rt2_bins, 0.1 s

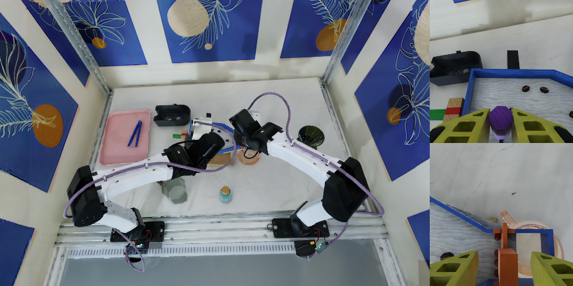R 313 -115 161, 59 8 -81, -9 -98 -16, 41. L 294 44 228, 89 -1 -45, -9 -98 -15, 14. Camera -177 -33 935, 52 4 -86, -1 -100 -5

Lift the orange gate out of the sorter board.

0 128 128 128 128 128 128 145 129 129 126 128 128 128 255
